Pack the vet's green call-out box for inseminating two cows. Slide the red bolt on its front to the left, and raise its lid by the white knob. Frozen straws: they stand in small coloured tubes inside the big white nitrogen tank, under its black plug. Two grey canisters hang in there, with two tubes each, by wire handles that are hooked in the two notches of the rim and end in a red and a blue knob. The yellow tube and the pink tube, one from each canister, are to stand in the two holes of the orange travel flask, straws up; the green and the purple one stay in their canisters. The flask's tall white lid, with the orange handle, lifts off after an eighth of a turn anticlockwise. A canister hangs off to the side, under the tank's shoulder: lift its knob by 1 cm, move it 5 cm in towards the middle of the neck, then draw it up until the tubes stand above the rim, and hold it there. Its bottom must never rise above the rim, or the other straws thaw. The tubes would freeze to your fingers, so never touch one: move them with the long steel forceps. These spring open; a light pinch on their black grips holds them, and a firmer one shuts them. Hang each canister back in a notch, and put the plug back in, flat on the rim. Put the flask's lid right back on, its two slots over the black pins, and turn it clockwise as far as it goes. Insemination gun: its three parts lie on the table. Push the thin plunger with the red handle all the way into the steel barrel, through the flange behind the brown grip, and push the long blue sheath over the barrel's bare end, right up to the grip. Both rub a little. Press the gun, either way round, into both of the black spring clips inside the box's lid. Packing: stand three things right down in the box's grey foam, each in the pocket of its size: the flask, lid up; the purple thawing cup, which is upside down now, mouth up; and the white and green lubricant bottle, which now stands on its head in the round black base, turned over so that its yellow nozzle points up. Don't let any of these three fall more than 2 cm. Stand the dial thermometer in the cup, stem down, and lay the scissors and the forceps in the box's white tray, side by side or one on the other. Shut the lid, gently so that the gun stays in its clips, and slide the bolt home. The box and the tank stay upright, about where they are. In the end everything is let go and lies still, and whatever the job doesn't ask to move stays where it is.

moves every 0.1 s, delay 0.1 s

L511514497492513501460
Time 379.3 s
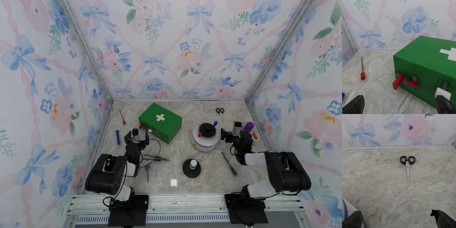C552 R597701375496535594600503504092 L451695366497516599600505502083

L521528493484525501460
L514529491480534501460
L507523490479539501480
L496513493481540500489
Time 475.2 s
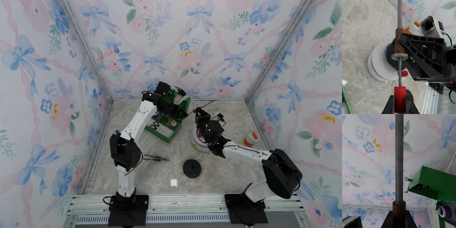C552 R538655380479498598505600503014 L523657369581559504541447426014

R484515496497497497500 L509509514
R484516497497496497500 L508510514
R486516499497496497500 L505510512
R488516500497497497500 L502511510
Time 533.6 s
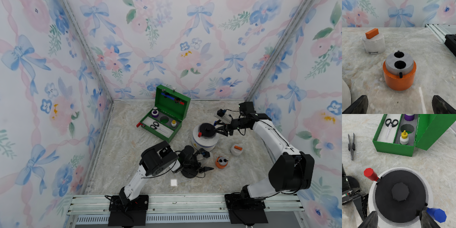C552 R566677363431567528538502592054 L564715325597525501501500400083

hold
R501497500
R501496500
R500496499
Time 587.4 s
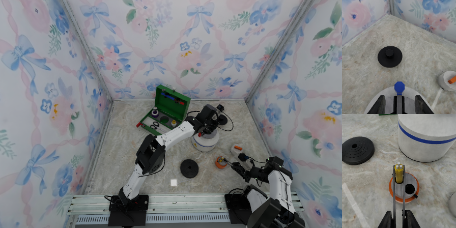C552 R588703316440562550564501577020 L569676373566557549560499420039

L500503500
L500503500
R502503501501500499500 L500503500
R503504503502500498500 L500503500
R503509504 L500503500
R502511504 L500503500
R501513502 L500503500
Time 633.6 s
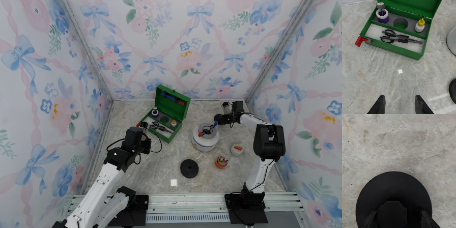C552 R597714404486583555597500525054 L469673339520572566596497474039

R494498506
R494498506
R494498505
R495498503
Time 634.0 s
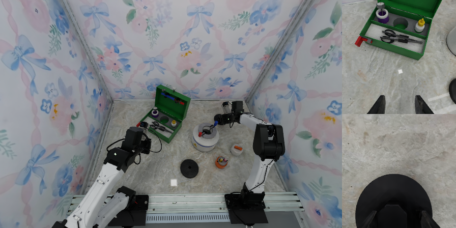C552 R596714405485582555597501525054 L469673339520572566596497474039

R496498502
R498498501
R499498501
hold
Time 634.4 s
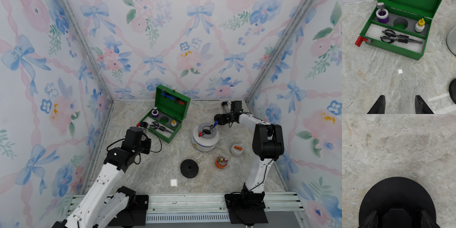C552 R595713406485582555597501525054 L469673339520572566596497474039

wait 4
R500499500500500500469
R500500499500500500469
R500501498499500500483
R500502497499500500494
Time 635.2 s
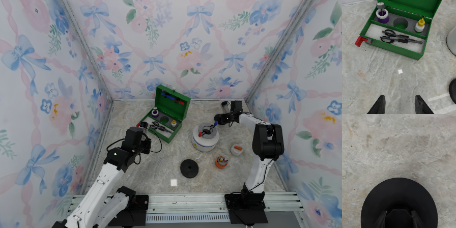C552 R595713406485582555597501525030 L469673339520572566596497474039

R500498494497500500494
R500495490495500500494
R497481488494499500504
R494466488494499500500
R480449488497495500500
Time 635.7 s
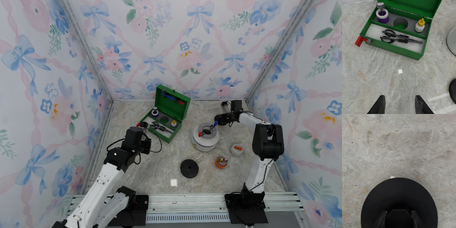C552 R595712403485586549597503525030 L469673339520572566596497474039

R467433489500492500500
R453422484503488500500
R446414480505486500500
R448414470506485500500
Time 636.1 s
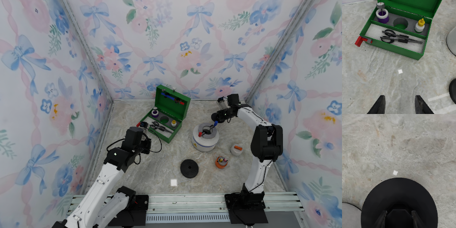C552 R581697401480587545594503535030 L469673339520572566596497474039

R451418462505485500500
R459427449505486501500
R464432441506486501500
R472442435507487501500
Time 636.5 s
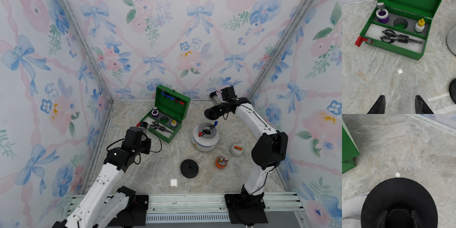C552 R565677390473585545587502548030 L469673339520572566596497474039

R477453433507488501500
R484475445506491502500
R488491460507493502500
R496509477504496501500
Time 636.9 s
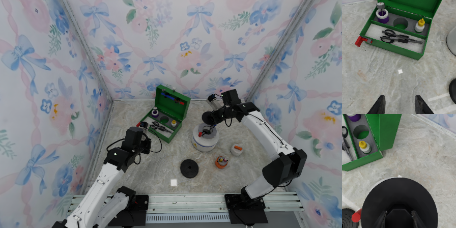C552 R559668371467583545582501558030 L469673339520572566596497474039

R499517488504498501500
R500510497504499501500
R500501499506499502500
R499488502508499502500
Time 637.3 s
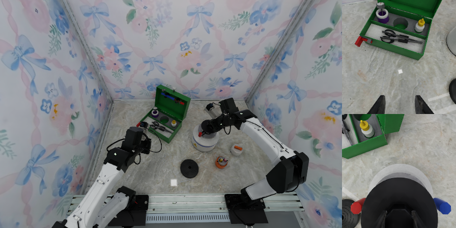C552 R559677366468586540581503558030 L469673339520572566596497474039

R499486502508499502500
R499485501507499502500
R500485500507499502500
R500485500507499502500
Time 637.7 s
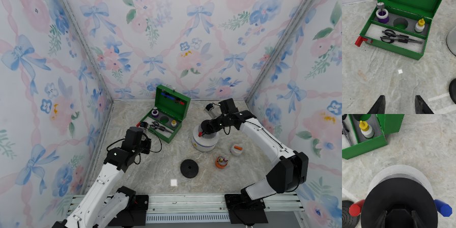C552 R559677367468586541581502558030 L469673339520572566596497474039

R500485500507499502500
R500486500506499502500
R500491501504499501500
R500498501
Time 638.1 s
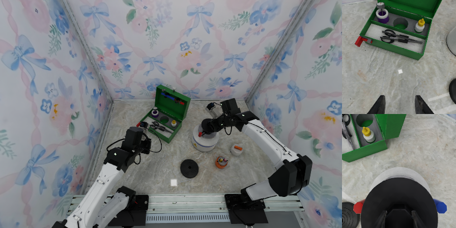C552 R559673367466582546581501559030 L469673339520572566596497474039

R500502501
R500503500
R500502500
hold
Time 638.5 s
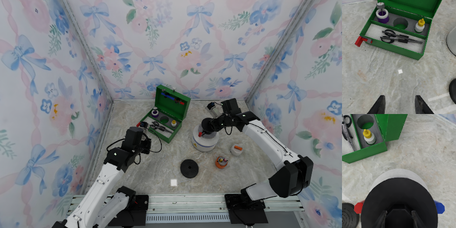C552 R558673367466582546581500559030 L469673339520572566596497474039

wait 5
R499501502501500501500
R498501503
R498504504503500501500
R498505505503500502500
R499511505503500502500
